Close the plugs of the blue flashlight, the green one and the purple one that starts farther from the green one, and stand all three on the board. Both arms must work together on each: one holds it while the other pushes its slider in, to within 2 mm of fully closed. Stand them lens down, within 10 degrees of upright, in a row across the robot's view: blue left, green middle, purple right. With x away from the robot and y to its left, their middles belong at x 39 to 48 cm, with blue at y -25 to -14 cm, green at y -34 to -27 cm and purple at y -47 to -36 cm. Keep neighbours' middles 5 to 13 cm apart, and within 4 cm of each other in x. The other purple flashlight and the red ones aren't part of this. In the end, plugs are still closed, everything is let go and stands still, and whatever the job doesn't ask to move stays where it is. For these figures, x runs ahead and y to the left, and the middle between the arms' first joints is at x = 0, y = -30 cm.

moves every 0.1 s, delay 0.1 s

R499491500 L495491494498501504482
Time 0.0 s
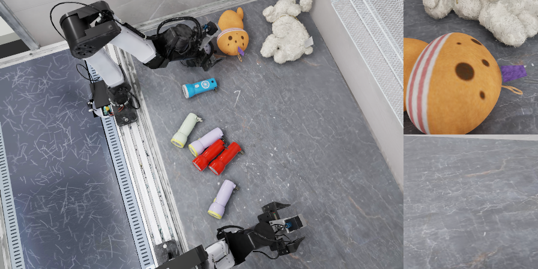C572 R565743263588538530534496406094 L513743409579547540546499411094

R498481501 L491482489496501509482
R495471503501496499500 L485474479495502512490
R493465506502493498500 L481474473494502514500
R491469507501490500500 L472489469492501518500
R486479510500486501500 L465504467490500522500
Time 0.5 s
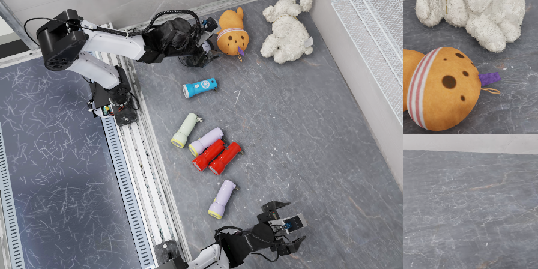C572 R563734264588534534537498407094 L510732402578552536542500409077

R482485511500482501500 L462508466490499523500
R481490512500482501500 L464507469491498520500
R478492515501479500500 L463504470492498519500
R474492517501477500500 L462502470493497519500
R477496514501480500500 L469500478495497515500
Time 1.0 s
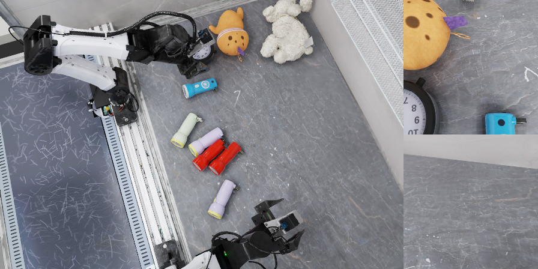C572 R557727267580532551554499416094 L500732388565571526538499407077

R473495515501478499500 L471499480495497514500
R470495516502476499500 L470500481495496514500
R476496512501480499500 L477498486497497511500
R474494514502479499500 L480497488497497509500
R474495514502479499500 L482498491498496508500
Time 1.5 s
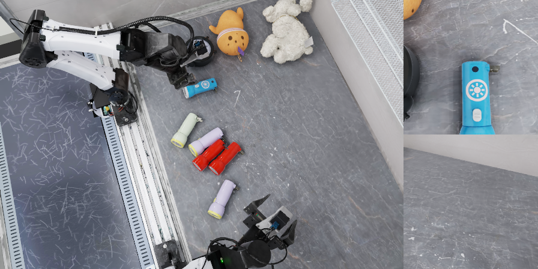C572 R550724271567528569572500430094 L491733378553582520536499407077

R476494513502481499500 L485497492499497507500
R477493511502482499500 L488496493499497506500
R479494510501483499500 L491496497499496505500
R482493508501484499500 L492497497499497504500
R485492508502486498500 L494497498500497503500
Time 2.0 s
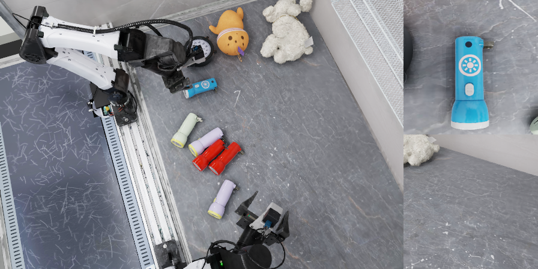C572 R542723275552526582584501446094 L487733374547587517536499407077

R488490507502488498500 L495496498500498503500
R489490507502488497500 L495496498500498504500
R491490506502488497500 L495497497499498505500
R492491505502488498500 L494498496499499505500
R494493504501490498500 L495498497499499504500
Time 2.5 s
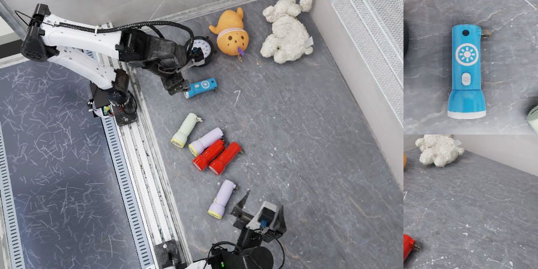C572 R538721276541523588591501458094 L485734372542589516537500407077

R496493503501493499500 L496497498
R497495502500496499500 L498496499
R498495501 L499495499
R499496501 L499495499
R500495501 L499495499
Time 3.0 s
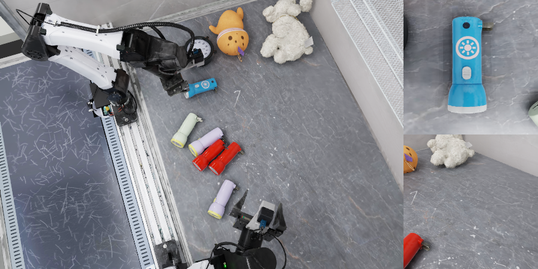C572 R537721277536523590593500463094 L484734372540590516537501407077

R500495501 L499495499
R500494501 L499495499
R500494501 L500495499
R500494501 L500496499
R500494501 L499498499
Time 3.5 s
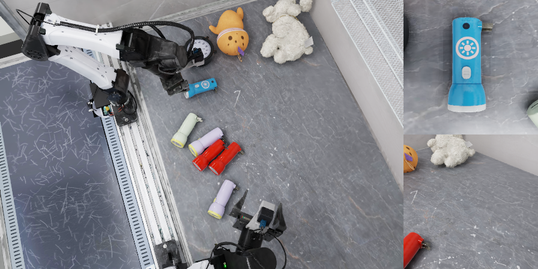C572 R537721277536523590593501463094 L484733372540590516537500407077

R500494501
R500495501
R499497500
hold
hold
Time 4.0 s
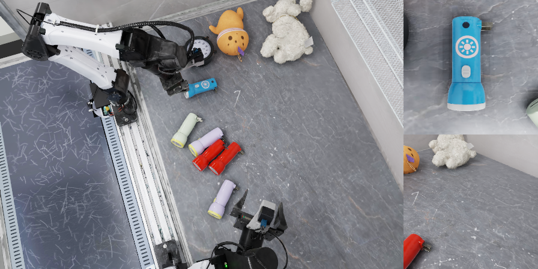C572 R537720277535523591593500464094 L484733371539591516537500407077

hold
hold
hold
hold
hold
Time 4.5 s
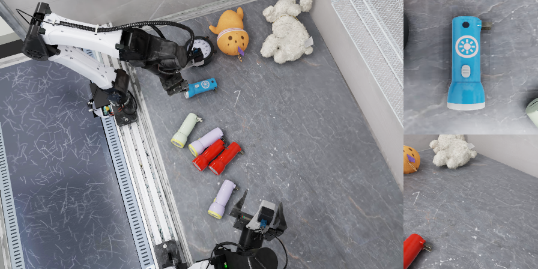C572 R537720277535523591593500464094 L484733371539591516537500407077

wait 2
L507509504
L514518508501500499500
L521530511
L524538513
L524536512501502498500
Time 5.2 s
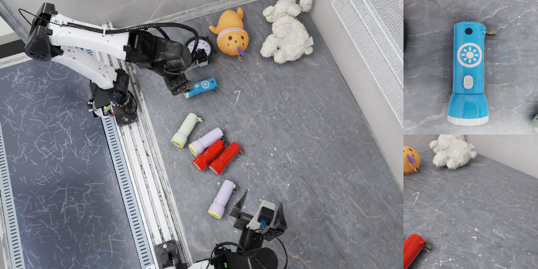C572 R537720277535523591593500464094 L487739374538591517539501408077

L527534510500503496500
L528534510500503495500
L525532509500502495500
L523532508501502495500
L522531507501502495500
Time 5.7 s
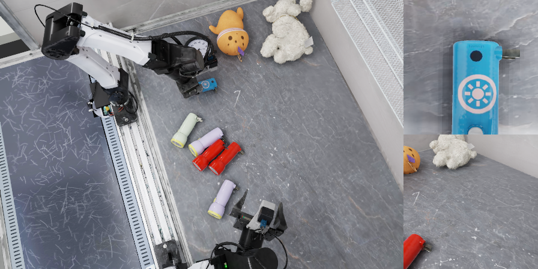C572 R537720277535523591593500464094 L494753378536592517539502408077

L518526506501502495500
L514520505500502496500
L510510503500502495460
L506506503500501496460
L501505502500501498460
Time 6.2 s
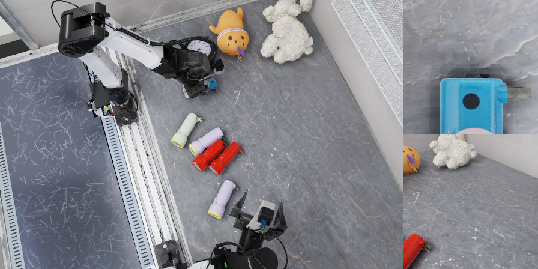C572 R537720277535523591593500464094 L500760379540590516538500407048

L497507502500501500462
L496507502500501501465
L496507502501501501465
L496507502501501501465
R497500506503495502500 L492499500
R494499512505490504500 L488491498
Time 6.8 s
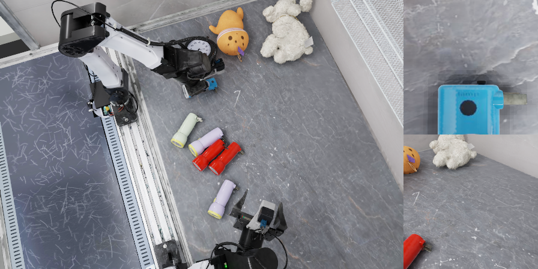C572 R537720277535522591594500465094 L501760379541590516537500407037

R488498524508486506500 L483478495499504499490
R483497534509483507500 L480467492498508497490
R481495534509485506500 L482469490497510498490
R482493532509486505500 L486470485496515498490
R485491530509488505500 L489470480494518499490
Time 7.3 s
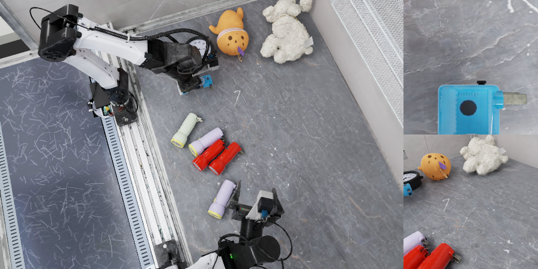C572 R532720286517518597598510481094 L497749377546588512532496405037

R487492526507490504500 L492474480495517498490
R488492526507491504500 L499476478493520496490
R488492526507491504500 L504481475493523496490
R488495526506491504500 L510485472491526494490
R489496524506492504500 L516485471491527492490
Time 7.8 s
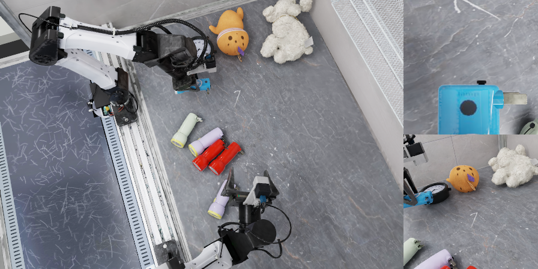C572 R527719296503511599599517496094 L496740369549587495510488401037

R491494520506493503500 L518487471490528491490
R492495518505494503500 L521485470490529489490
R493496516504495503500 L524482470490529487490
R493497514504496502500 L525480469489529486490
R494499512503496502500 L525479469489529485490
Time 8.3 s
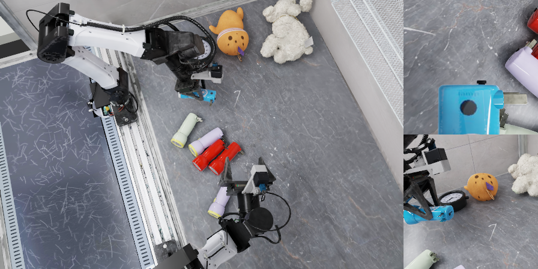C572 R524717303494505600598520505094 L501738359547583469479477405037

R494500511503497503500 L524479470488529485490
R495500511502497503500 L523479470488529485490
R495501511502496503500 L522479470488529485490
R496501510502496503500 L520478470488529485490
R495502510502496503500 L518479469487529485490
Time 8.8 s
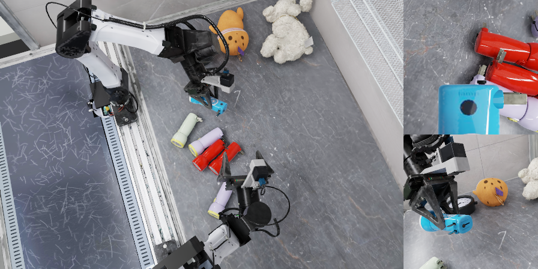C572 R523716307489502599597521510094 L509733348541573445449469420037

R494502510502496503500 L516479469487529486490
R494502510502496503500 L513481467487530488490
R496502507502498502500 L510482467487529489490
R497502505 L507484471487527490490
R497503503 L502486476488522492490
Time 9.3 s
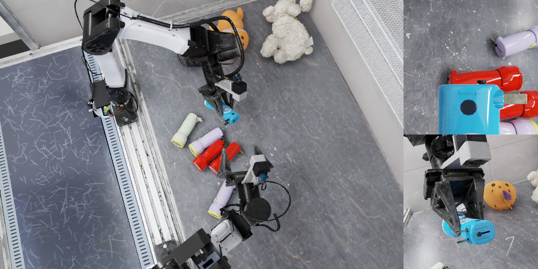C572 R522716310485500599596523515094 L518728339529562427423470444037

R497504503 L499488479489520493490
R498505502 L498488482489517494490
R498506502 L498489484490515495490
R498506502 L498491486490514497490
R498506502 L497491486491513497490
